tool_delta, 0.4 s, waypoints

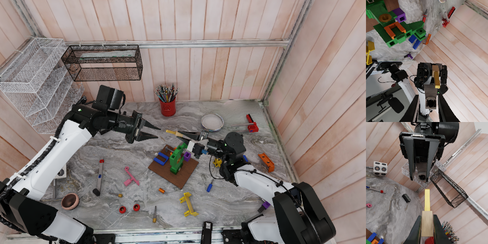R -10 575 408, -93 -13 33, 33 -69 64, 14. L -99 547 401, 84 53 11, 32 -65 68, 24. Camera 858, 0 77 63, 100 1 0

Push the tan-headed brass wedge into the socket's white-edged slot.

R500500500500500500486 L498509496497500505499
